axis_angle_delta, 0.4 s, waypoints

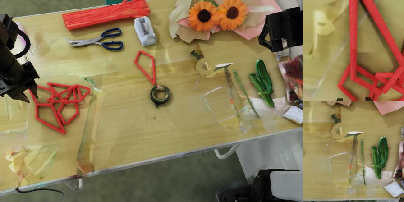R 280 -358 308, 47 -2 -88, -1 -100 1, 92. L 399 239 57, -16 -9 -98, 37 -93 2, 23. Camera -4 1 703, 44 -13 -89, -23 -97 3

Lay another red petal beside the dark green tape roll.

right position: 0.0 0.0 0.0; rotation: -0.01 -1.00 -0.08 0.1
left position: 0.5 1.0 0.2; rotation: 0.07 -0.97 -0.23 3.2; gripper: 2.2
